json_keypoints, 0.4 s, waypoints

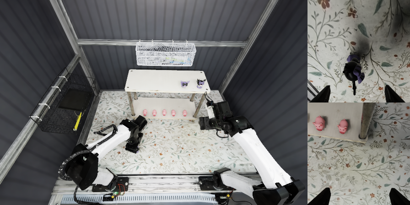R 276 -249 227, 55 3 -83, 10 -99 3, 82. L 196 170 85, 3 -2 -100, 96 -29 3, 75. Camera -118 70 885, 64 -1 -77, -1 -100 1
{"right": {"points": [209.9, -253.2, 327.4, 271.2, -198.6, 226.1, 281.4, -299.9, 228.9]}, "left": {"points": [193.1, 172.5, 204.7, 241.8, 155.7, 86.4, 151.0, 183.6, 83.2]}}

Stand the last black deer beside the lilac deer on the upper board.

{"right": {"points": [196.5, -269.6, 283.5, 243.1, -209.8, 177.5, 261.7, -310.1, 178.1]}, "left": {"points": [189.9, 172.6, 205.7, 235.7, 162.1, 85.8, 144.3, 182.6, 85.7]}}
